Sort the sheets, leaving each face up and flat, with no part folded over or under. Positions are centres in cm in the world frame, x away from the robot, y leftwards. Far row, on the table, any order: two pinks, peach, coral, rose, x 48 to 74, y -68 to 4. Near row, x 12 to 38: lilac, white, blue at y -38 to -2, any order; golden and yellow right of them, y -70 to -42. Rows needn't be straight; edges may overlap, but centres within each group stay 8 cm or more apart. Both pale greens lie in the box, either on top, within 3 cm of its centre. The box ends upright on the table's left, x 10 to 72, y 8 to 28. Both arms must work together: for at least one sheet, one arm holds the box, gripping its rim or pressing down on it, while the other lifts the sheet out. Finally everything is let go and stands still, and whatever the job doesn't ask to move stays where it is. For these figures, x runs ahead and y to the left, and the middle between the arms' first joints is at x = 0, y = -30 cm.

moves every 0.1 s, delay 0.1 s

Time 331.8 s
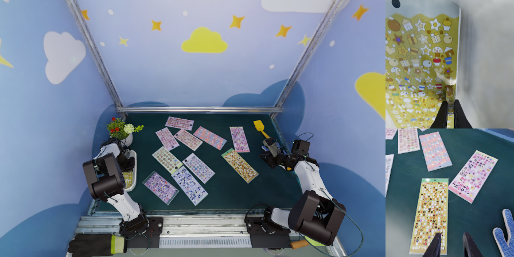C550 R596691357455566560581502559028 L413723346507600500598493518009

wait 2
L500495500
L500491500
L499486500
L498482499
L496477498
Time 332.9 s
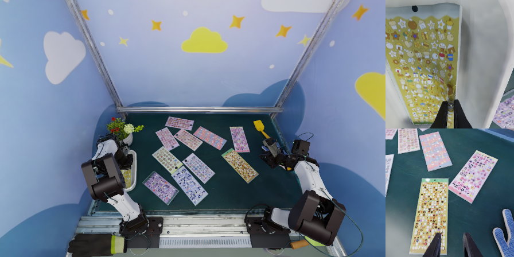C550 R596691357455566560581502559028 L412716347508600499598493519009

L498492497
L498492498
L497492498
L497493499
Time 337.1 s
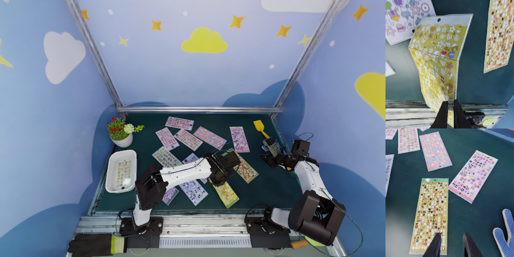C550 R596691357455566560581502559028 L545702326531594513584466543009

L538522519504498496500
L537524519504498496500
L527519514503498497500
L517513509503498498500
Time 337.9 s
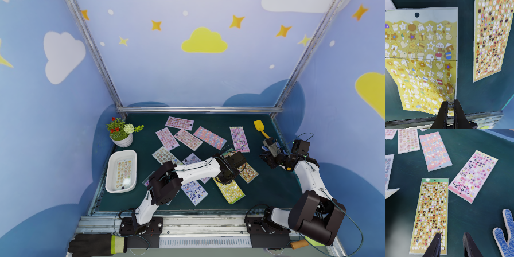C550 R596691357455566560581502559028 L554708331535593515582462542009

L506506504
L504506502
L502504500
hold
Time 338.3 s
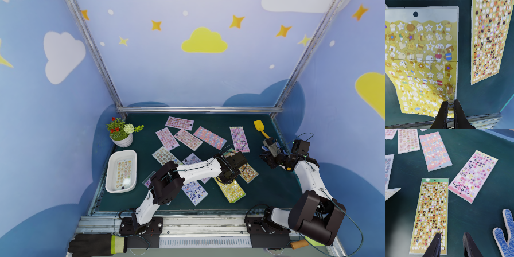C550 R596691357455566560581502559028 L556710332535592517581461543009

hold
hold
hold
hold
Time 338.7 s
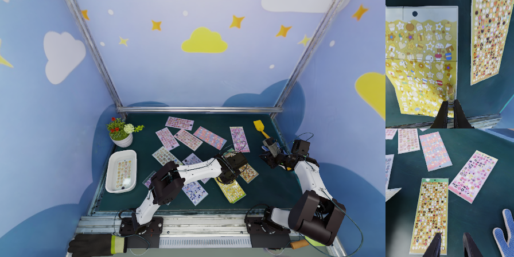C550 R596691357455566560581502559028 L556710332535592518581461543008

hold
L506507503
L513515507501500499500
L518522509
L518526510501500498500
L518525510
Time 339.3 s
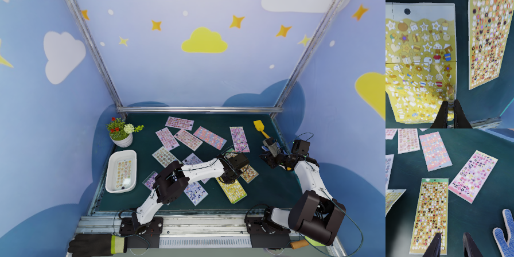C550 R596691357455566560581502559028 L561716335535592518581461543008

L519522510502500497500
L521519511502500496500
L521518511502500496500
L515511508501500497500
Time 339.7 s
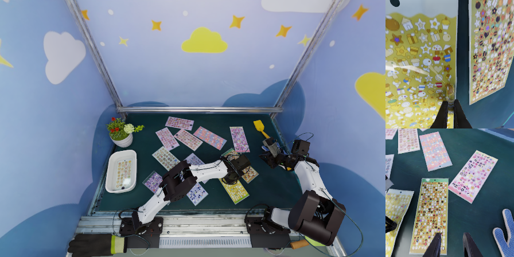C550 R596691357455566560581502559028 L565723337536591518581459543008

L508505505
L503499503
L502498502
L502498502
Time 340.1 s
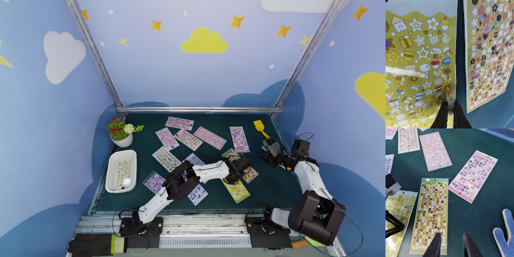C550 R596691357455566560581502559028 L568725338537591519580458543008

L502499502
L501499501
hold
hold
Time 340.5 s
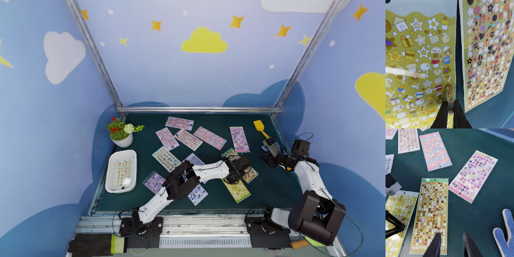C550 R596691357455566560581502559028 L568724338538590519580457543008

hold
hold
L499501499500500500514
L499500499
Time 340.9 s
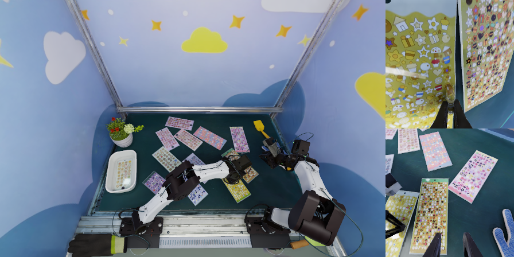C550 R596691357455566560581502559028 L568724339538590519580457543010

L498500499500500500505
L497500499
L497500499500500501505
L497499498500500501507
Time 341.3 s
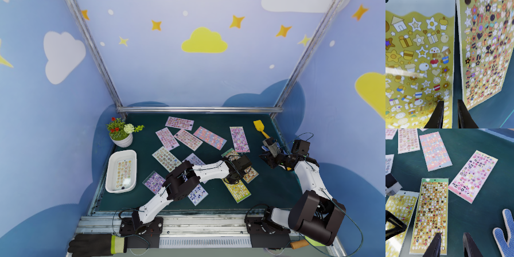C550 R596691357455566560581502559028 L569724339539590520579457542019

L493488496500500501505
L488477494
L470467500498498504500
L455457506496496506500
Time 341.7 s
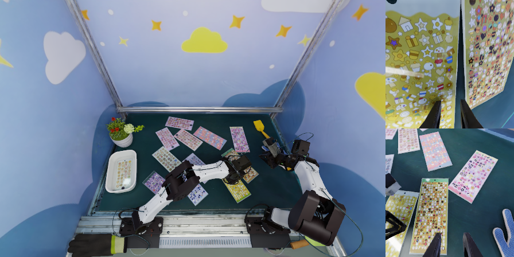C550 R596691357455566560581502559028 L567724338537591519580458543025

L441454512494494508500
L430458517492492510500
L421473514490493512500
L417485508489494514500
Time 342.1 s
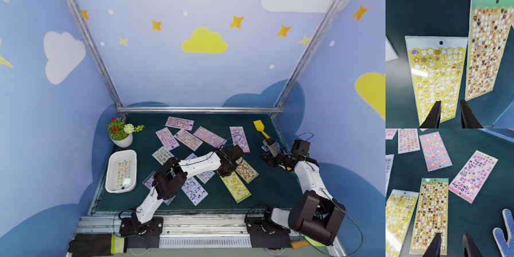C550 R596691357455566560581502559028 L552711344531593518578464551025

L414494503488496514495
L415496502489496514495
L415496502490497512500
L417494503490497511500
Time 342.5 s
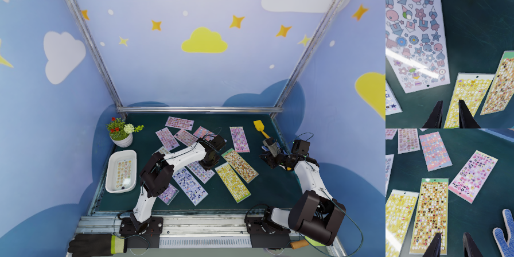C550 R596691357455566560581502559028 L526710349518598511576479562021

L417494502490497511500
L418494503490497511500
L417495501490498512500
L417495500489498512500
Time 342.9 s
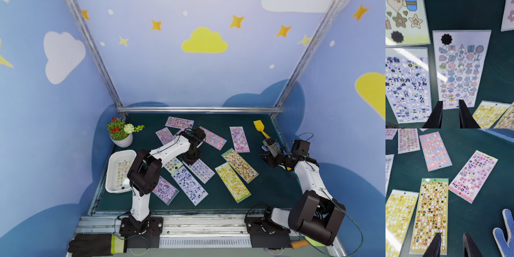C550 R596691357455566560581502559028 L501710354508600504571492570021

L417496500490499512500
L418496499490499512500
L426502497492501511500
L434507496493502509500
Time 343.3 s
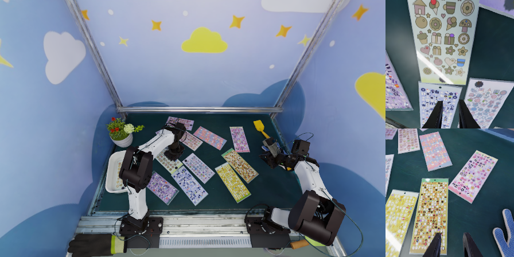C550 R596691357455566560581502559028 L476711359499600496565504576021

L444514495494504506500
L450518497496505504500
L467513499498505503500
L482506499499505502500
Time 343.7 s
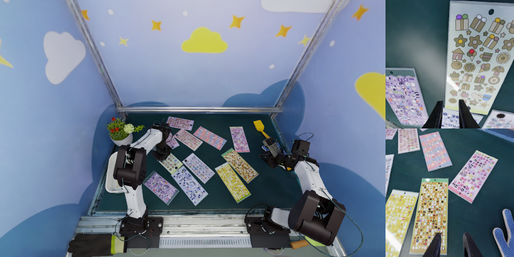C550 R596691357455566560581502559028 L458716359494599491563511577021

L494501499500505502500
L498500496499504502500
L497500494498503502500
L497500494497503502500
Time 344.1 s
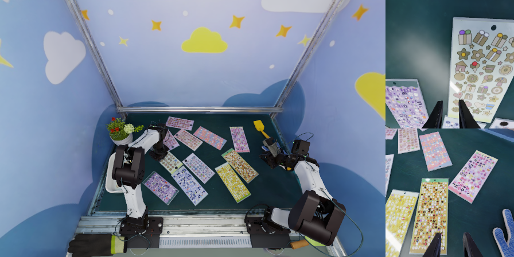C550 R596691357455566560581502559028 L455717360494600493565510575021

L497499494498502502500
L498499494498501501500
L499499494
L499498496
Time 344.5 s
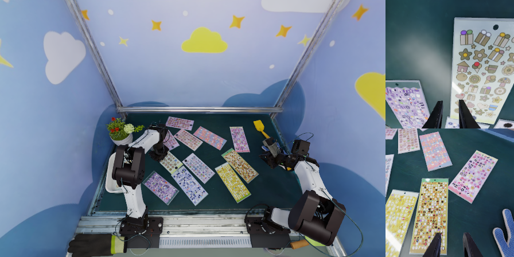C550 R596691357455566560581502559028 L455717359493599492566511574021

L500498498
L500498499
hold
hold
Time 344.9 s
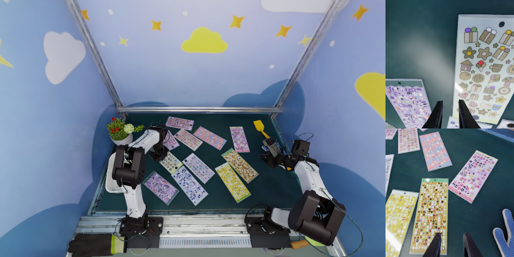C550 R596691357455566560581502559028 L455717358492599490566512574021

hold
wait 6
L500507501500501500500
L501513503
L501518505
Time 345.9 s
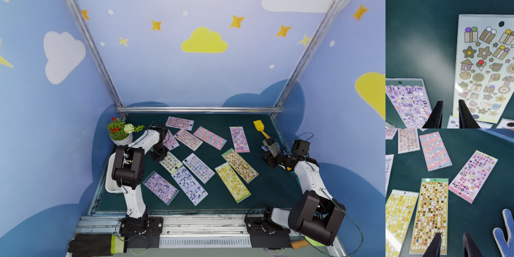C550 R596691357455566560581502559028 L455717358492599490566512574021

L502522508501502500500
L502523508
L502523507
L502520506
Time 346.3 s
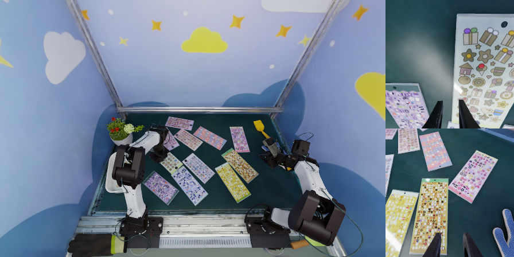C550 R596691357455566560581502559028 L455720359493599491567511573021

L501518505
L501515504
L500513503
L500512503
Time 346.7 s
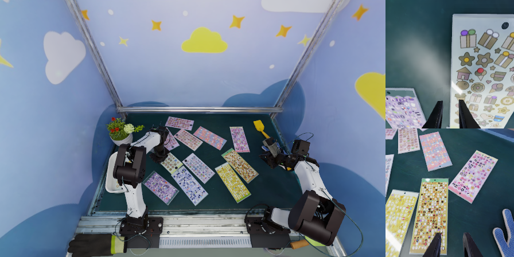C550 R596691357455566560581502559028 L455722359493599492567511573021

L500512502
L500512502
L500512502
L500510501
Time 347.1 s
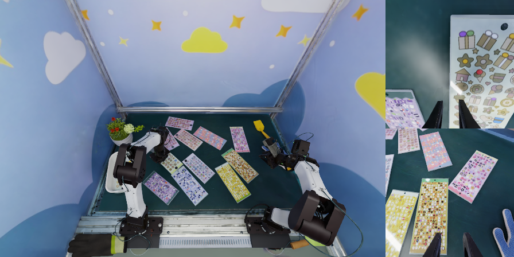C550 R596691357455566560581502559028 L455723360493599492567511573021

L500505501
hold
hold
hold
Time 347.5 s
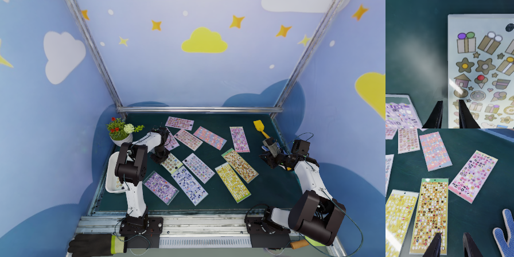C550 R596691357455566560581502559028 L455725360492599491568512573021

hold
L500500500500500500494
L500500500499500500494
L500500500499500500490
L500500500500500500491
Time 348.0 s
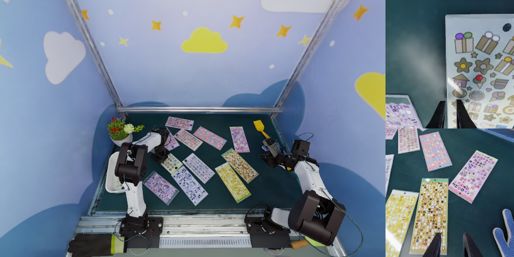C550 R596691357455566560581502559028 L455725360492599491568512572013

L500499500500500500494
L500499500500500500495
L500499500500500500495
L500499500500500500495
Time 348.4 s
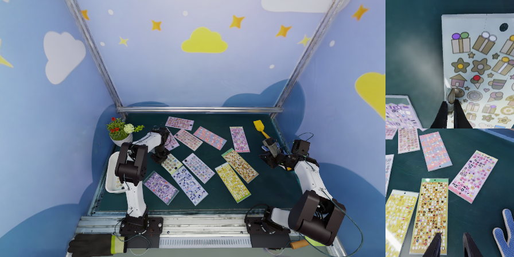C550 R596691357455566560581502559028 L455725360492599491568512572009

L500499500500500500504
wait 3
L500495500
L500491500
L501485501
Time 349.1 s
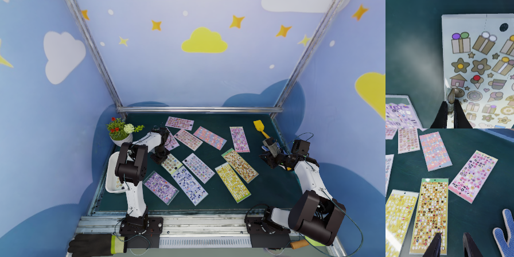C550 R596691357455566560581502559028 L455725360492599491568512572009

L502480503
L504475505
L505472506
L504478504
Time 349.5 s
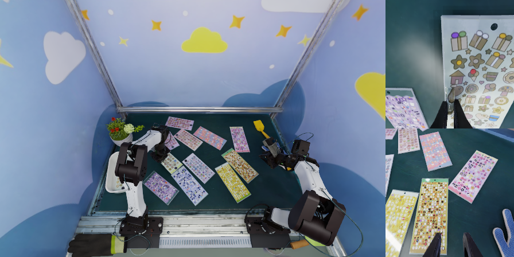C550 R596691357455566560581502559028 L456721361492599490568513572009

L502485500
L500492497
L500493498
L501493500
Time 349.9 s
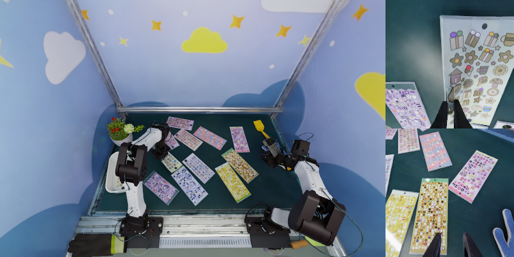C550 R596691357455566560581502559028 L456718361492599490569513571009

L501493501
L501494501
L501494502
L501494502
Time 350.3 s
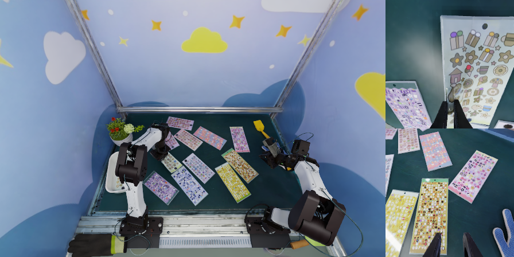C550 R596691357455566560581502559028 L456717361492599489569513571009

L501496502
L501498501
hold
hold
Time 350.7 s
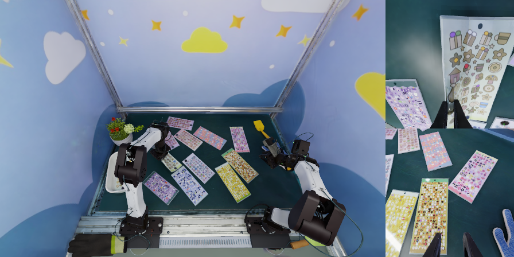C550 R596691357455566560581502559028 L457716361492599491568512572009

hold
hold
L496481499500503500500
L491462497499506500500
L486447494499510500500
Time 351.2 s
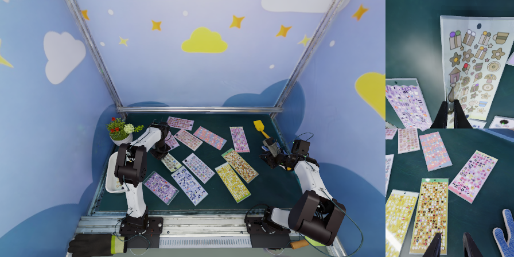C550 R596691357455566560581502559028 L457712362492599491569512572009

L481442489498513501500
L472450481496517502500
L466459477494521504500
L461467475493526504500
